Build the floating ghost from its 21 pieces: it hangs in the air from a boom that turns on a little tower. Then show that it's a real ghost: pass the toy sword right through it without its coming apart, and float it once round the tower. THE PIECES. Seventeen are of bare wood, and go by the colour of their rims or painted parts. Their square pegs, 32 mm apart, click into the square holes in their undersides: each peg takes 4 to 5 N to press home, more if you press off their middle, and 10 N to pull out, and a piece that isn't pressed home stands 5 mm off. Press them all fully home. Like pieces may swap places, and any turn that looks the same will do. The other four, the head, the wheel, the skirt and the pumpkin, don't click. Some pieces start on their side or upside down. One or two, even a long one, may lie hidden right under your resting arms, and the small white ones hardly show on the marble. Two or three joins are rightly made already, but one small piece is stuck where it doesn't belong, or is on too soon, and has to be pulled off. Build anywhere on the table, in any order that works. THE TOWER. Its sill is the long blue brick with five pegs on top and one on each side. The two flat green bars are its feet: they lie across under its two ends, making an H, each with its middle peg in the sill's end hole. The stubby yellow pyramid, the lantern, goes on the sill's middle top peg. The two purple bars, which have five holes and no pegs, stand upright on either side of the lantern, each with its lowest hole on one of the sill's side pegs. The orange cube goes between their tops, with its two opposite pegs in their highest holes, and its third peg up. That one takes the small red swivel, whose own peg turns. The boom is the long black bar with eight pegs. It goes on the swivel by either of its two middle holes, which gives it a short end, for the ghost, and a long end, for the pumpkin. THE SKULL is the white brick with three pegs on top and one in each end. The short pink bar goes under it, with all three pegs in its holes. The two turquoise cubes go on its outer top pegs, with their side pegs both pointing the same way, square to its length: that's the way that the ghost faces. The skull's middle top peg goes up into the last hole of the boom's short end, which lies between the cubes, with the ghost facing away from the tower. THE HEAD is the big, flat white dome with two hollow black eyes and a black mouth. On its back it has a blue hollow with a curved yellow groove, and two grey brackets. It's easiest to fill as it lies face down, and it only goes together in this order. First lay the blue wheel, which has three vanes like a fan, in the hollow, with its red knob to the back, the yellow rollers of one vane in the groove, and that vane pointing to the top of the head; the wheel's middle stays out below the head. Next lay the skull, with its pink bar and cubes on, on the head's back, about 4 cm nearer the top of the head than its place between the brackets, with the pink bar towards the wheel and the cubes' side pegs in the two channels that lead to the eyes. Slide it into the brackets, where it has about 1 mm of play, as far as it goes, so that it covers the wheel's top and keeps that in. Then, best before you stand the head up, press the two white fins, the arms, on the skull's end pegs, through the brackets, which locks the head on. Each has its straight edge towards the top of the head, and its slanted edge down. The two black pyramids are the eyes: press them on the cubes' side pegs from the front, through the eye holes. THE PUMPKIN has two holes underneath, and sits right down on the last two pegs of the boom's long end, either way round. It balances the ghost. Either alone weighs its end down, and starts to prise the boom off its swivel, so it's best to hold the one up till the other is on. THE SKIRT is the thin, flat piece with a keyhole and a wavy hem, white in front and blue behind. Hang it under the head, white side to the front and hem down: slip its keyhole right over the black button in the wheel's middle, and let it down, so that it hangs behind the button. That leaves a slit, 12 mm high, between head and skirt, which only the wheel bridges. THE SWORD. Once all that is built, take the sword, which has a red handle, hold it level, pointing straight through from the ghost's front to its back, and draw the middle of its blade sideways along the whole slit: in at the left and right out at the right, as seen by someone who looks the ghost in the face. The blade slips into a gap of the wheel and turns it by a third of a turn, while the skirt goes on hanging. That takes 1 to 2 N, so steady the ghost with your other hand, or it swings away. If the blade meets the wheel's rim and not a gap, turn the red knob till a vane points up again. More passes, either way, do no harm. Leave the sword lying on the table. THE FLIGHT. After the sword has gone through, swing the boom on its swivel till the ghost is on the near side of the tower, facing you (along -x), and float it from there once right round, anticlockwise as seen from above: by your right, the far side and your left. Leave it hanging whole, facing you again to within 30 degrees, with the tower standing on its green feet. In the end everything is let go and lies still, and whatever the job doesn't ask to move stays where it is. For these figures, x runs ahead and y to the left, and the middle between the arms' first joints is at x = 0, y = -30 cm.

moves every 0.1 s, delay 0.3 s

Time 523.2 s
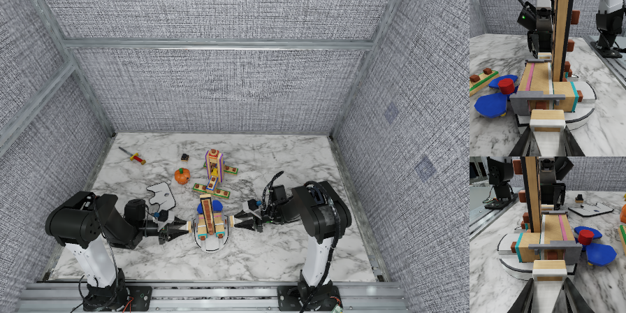C550 R500708342403519487487500599030 L459707336598518509509500400030

R500502504 L499502508501497502490
R500502504 L499502507501497502490
R500502504 L499502507501497502490
R500502504 L499502508501497502490
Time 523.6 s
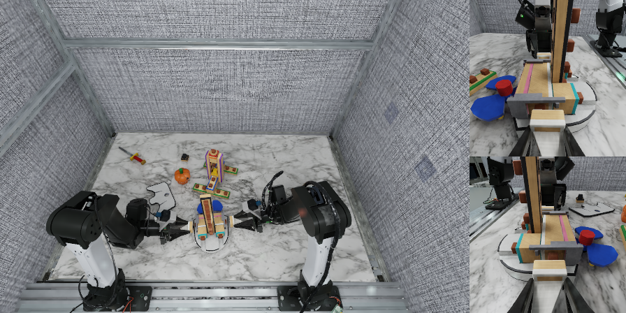C550 R500708341403519487487500599030 L460707336598518509509500400030

R500502504 L499502507501497502490
R500502504 L499502507501497502490
R500502504 L499502507501497502490
R500502504 L499502507501497502490
R500502504 L499502507501497502490
R500501503 L499502507501498502490
R500500502 L500501505
R500500502 L500500504
L500500503
